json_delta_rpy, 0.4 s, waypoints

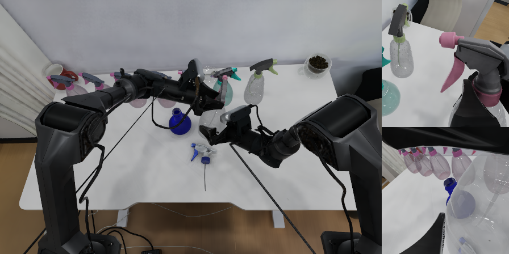R 374 -5 163, 61 69 -38, 57 -72 -39, 84. L 403 -22 248, -1 -89 -45, -96 -13 27, 33. Camera 2 -1 850, 47 9 -88, 0 -100 -10

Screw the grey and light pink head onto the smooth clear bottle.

{"right": {"position": {"x": -0.2, "y": -0.3, "z": 0.0}, "rotation": {"roll": 0.3, "pitch": -0.4, "yaw": -0.1}, "grip": 0.43}, "left": {"position": {"x": 4.2, "y": -3.1, "z": 11.2}, "rotation": {"roll": -0.1, "pitch": 0.0, "yaw": 0.4}, "grip": 0.00}}
